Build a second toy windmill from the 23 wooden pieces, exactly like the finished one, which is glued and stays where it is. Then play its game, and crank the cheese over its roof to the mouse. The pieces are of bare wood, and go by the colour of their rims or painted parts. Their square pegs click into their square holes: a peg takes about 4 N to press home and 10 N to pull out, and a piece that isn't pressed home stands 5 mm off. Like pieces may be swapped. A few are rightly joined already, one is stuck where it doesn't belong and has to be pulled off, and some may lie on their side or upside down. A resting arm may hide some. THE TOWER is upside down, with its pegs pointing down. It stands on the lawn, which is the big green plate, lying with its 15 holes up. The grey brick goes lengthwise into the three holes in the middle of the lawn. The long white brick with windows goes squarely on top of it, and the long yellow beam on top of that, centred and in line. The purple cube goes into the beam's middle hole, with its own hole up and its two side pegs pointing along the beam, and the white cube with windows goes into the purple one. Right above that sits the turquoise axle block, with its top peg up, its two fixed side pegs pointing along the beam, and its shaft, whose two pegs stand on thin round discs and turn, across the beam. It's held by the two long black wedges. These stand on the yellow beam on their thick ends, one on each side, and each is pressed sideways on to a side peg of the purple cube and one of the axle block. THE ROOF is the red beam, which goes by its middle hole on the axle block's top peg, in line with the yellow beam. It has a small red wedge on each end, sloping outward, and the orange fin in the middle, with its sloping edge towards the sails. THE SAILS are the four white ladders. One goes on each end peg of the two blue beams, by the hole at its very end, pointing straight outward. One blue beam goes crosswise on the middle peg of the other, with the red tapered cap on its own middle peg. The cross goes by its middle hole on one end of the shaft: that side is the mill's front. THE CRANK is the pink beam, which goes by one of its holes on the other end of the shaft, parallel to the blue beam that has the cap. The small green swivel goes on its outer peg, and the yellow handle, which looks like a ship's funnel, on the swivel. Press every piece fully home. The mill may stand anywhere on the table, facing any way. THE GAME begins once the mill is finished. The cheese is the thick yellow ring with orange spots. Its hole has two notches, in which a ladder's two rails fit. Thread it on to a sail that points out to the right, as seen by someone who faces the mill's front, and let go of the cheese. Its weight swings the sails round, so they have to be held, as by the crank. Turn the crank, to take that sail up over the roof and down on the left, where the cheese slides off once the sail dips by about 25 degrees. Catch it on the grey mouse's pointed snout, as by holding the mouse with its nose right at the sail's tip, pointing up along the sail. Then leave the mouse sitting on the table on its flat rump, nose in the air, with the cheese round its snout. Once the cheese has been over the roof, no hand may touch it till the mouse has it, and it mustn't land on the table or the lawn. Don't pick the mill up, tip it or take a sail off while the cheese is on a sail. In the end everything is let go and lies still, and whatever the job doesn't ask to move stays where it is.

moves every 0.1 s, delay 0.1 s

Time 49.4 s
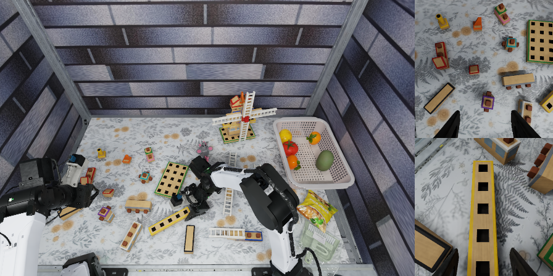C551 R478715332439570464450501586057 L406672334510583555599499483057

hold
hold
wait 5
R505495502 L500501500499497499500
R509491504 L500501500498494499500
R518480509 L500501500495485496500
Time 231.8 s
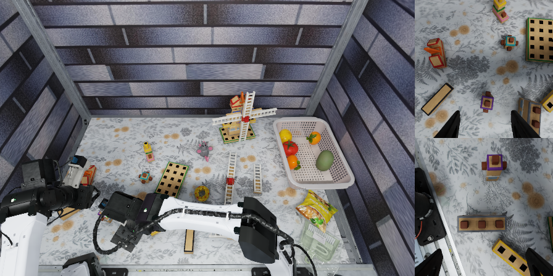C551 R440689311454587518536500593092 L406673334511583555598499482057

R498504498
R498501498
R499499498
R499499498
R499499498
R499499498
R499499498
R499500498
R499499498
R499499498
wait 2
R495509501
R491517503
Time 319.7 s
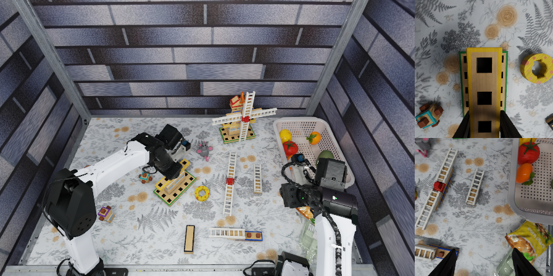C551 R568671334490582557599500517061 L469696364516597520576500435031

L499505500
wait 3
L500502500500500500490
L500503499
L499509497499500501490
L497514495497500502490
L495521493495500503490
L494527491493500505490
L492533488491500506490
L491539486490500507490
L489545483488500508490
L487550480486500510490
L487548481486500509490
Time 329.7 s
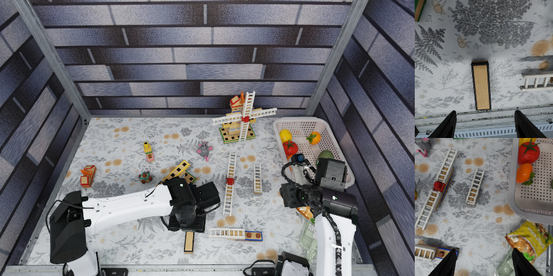C551 R568671334490582557599500517061 L487699314503600502600497494065

L496520498497496505500
L495517497497498505500
L494515497497498505500
L493514497497498506500
L493513497497498506500
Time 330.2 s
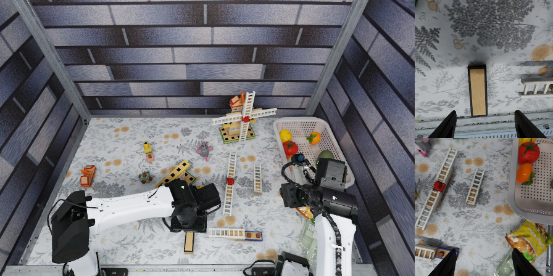C551 R568671334490582557599500517061 L488701314504600502600496496065

L492512497497499506500
L492512497497499506500
L492513496497499506500
L492513496497499506500
L492513496497499506500
L492512497497499506500
L492512496497499506500
L493511497497499506500
L494510497497499505500
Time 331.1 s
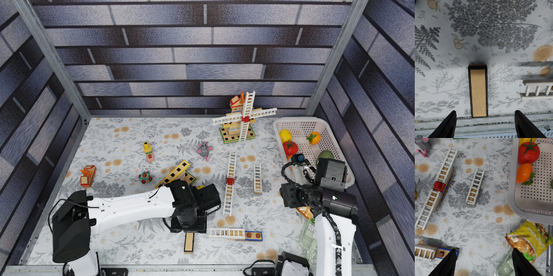C551 R568671334490582557599500517061 L488702314504600502600496496065

L494509497497499505500
L494508497498499505500
L494508498498499505500
L494508498498499505500
L494508498498499505500
L494508498498499505500
L494507498498500505500
L494506498498500504500
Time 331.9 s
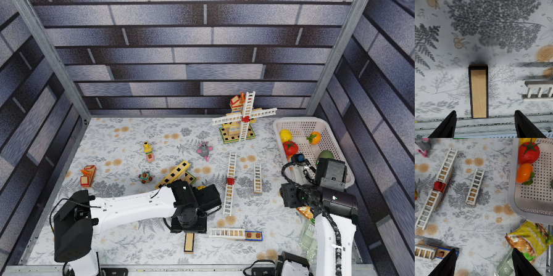C551 R568671334490582557599500517061 L487704313502600500600498497065

L495503498499500503500
L496501499
L496501499
L496501499
L496501499
L496501499
L497501499
L498501499
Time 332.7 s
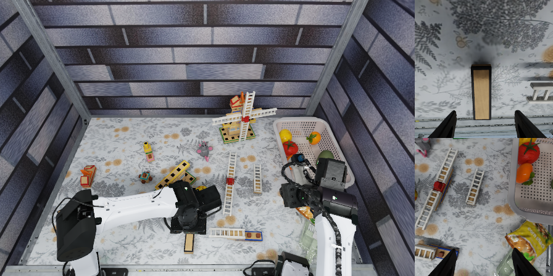C551 R568671334490582557599500517061 L487704313500600500600500497065

hold
hold
hold
L499511500
L499520501
L499526501
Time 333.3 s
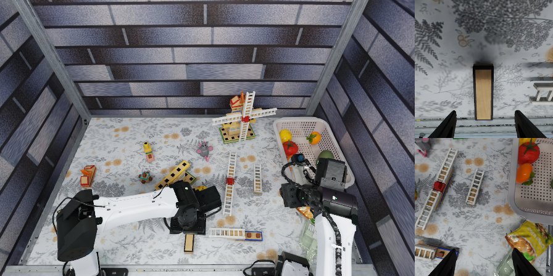C551 R568671334490582557599500517061 L485706313498600499600502497065

L502520502
L506515504502499497500
L507512505502499496500
L505514504502499497500
L503514503
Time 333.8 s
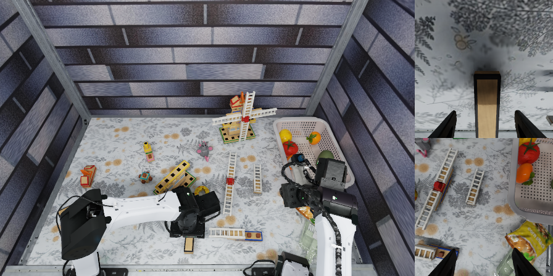C551 R568671334490582557599500517061 L485713312498600499600502497066

L503512503
L504511504
L504510504
L503510503
L502508503
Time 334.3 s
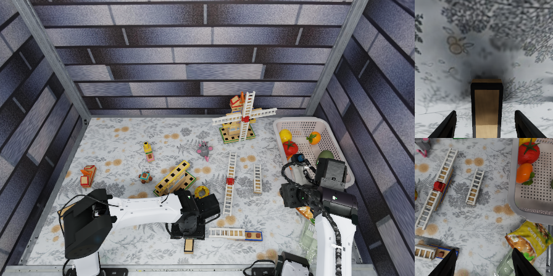C551 R568671334490582557599500517061 L485717312498600499600502498066

L502505503
L503503503
L502502503
L502502503
L501502503
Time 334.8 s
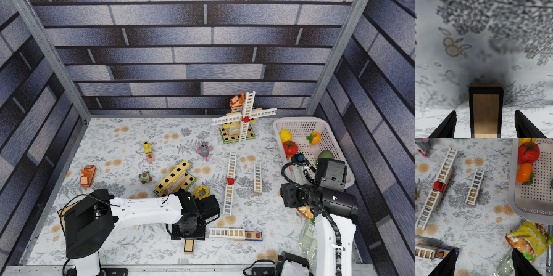C551 R568671334490582557599500517061 L486718313499600499600501498066

L501502502
L501502503
L501502502
L501502502
L501502502
L501502502
L501502502
L501501502
L501500502
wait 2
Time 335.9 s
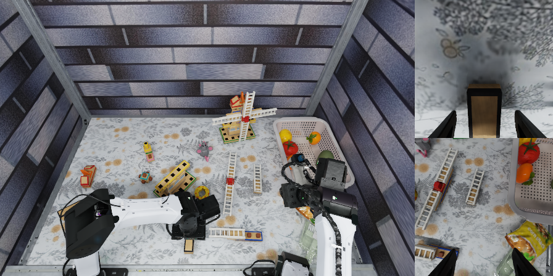C551 R568671334490582557599500517061 L486718313499600499600501498066

hold
L500500501501500500460
L500500501500500500460
L500500501500500500460
L500500500500500500470
L500500500500500500470
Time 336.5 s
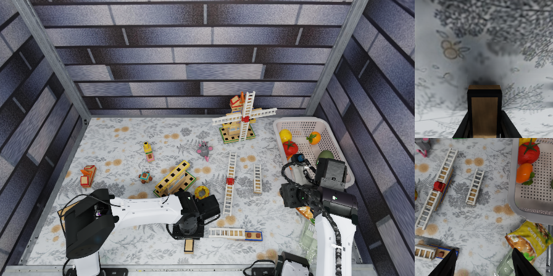C551 R568671334490582557599500517061 L486718313499600500600501498031

L500500500500500500470
R500500500499499502500 L500493501
R500500500498499504500 L500486501
R499500500495497511500 L498472500500500498490
R498498499492496517500 L498458499501499496490
R486492506489493528500 L491445495503497487490
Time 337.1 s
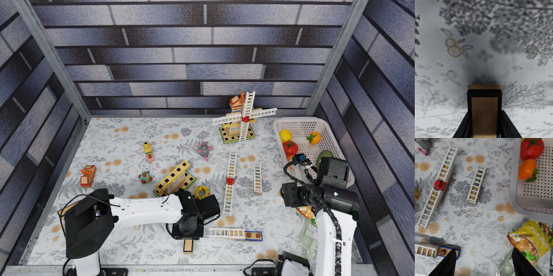C551 R570672335485584553598508515061 L485716313498600499600502498031

R473487512486489537500 L484436491505494479490
R452477527486489540505 L475435486506492474490
R437468537487490539505 L472439484505491473490
R424460539489493536500 L472441489504491471490
R421456538488496534500 L472440494504491469490
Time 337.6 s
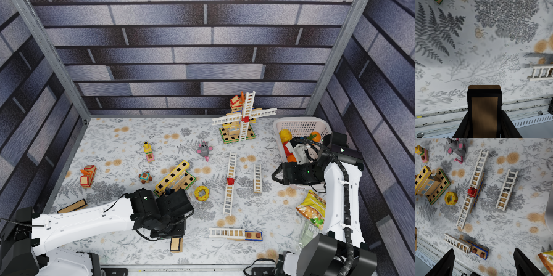C551 R556666349446577533584549523065 L475692308527596510596472505031

R420457529486499532500 L469435503505490467490
R419459523484499531500 L468431508506491466490
R416459511484500530500 L473437512505493470490
R416458505485500529500 L479445512505498473490
R419459499486500527500 L489449514505502475490
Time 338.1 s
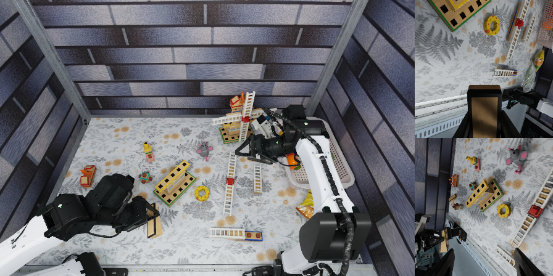C551 R523653357421559518561577517065 L459669315557577528575437520031

R424459497487500526500 L495446517507503474490
R434462494489500525500 L502440527511503471490
R442466492489500524500 L506434537514503467490
R453468490491500522500 L514434547516503467490
R459468490493499522500 L520435553518503468490
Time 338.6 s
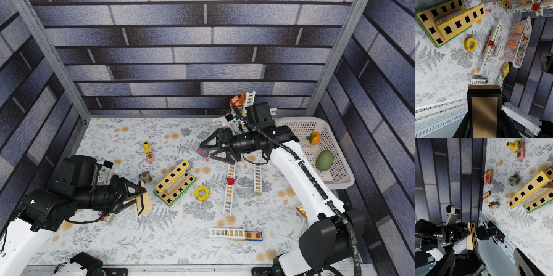C551 R496644353408539508539592504065 L453656330572558538550418528031

R468471489495498521500 L523437551519503470490
R473473487496498521500 L521438548519501471490
R478474487497498520500 L516443540519500474490
R481474486497497519500 L514450534517499476490
R484473488499497519500 L511457526516500479490
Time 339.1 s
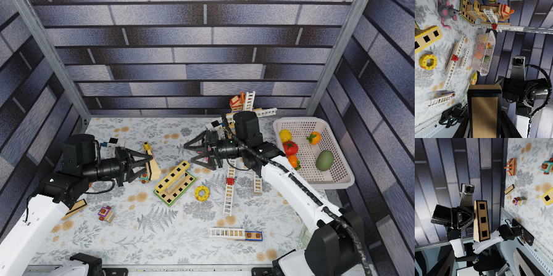C551 R485642349402520504520598493065 L460646349583532546524406523031

R487474489499497518500 L508460519515499481490
R490477491500497516500 L506462511515500484490
R493477492501498515500 L504464506514500486490
R493479494502498512500 L504468502513501489490
R492483495503498509500 L503472500512501492490
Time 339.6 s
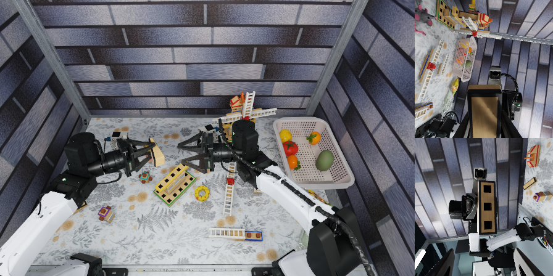C551 R481638346400504501504599487065 L461642355584517551508402519031

R490487496503499506500 L502475498511502494490
R489492499502500504500 L501477498511502496490
R491497501502501503500 L501480497510502497490
R495499504 L502482496509502498490
R497498505502502502500 L502483496509502498490
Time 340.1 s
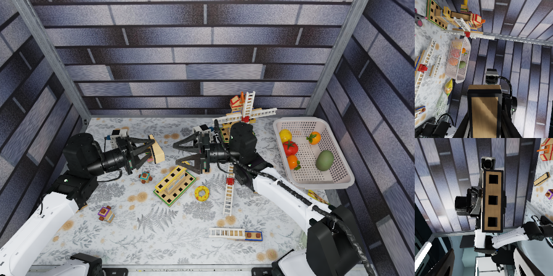C551 R478635344400499498500599489065 L462640356585513552504402517031

R498499504 L501483496509502498490
R498500504 L500483497509502498490
R498500504 L501483497509502498490
R498500504 L501483496509502498490
R498500504 L502483496509502498490
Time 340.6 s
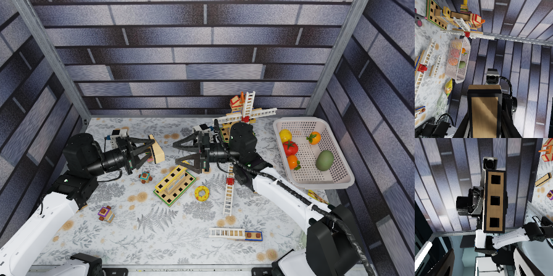C551 R478635344400499498499599489065 L462640356585513552504402517031

R498500504 L501483496509502498490
R499500502 L501483496509502498490
L501483496509502498490
L501483496509502498490
L501482496509502498490
